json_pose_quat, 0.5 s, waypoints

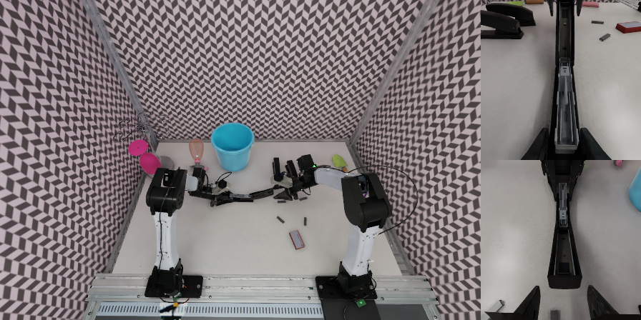R 362 -90 65, 0 78 -62, 100 -1 -1, 48. L 366 116 12, -1 -92 -38, -100 0 2, 32. Camera -120 53 885, 64 2 -77, 1 -100 -2
{"right": {"position": [0.362, -0.090, 0.065], "rotation": [0.308, -0.640, -0.634, -0.307], "gripper": 0.048}, "left": {"position": [0.366, 0.116, 0.012], "rotation": [0.398, 0.592, -0.584, 0.387], "gripper": 0.032}}

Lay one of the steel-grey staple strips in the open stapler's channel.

{"right": {"position": [0.322, -0.115, 0.144], "rotation": [0.273, -0.707, -0.558, -0.339], "gripper": 0.043}, "left": {"rotation": [0.399, 0.594, -0.584, 0.384], "gripper": 0.019}}
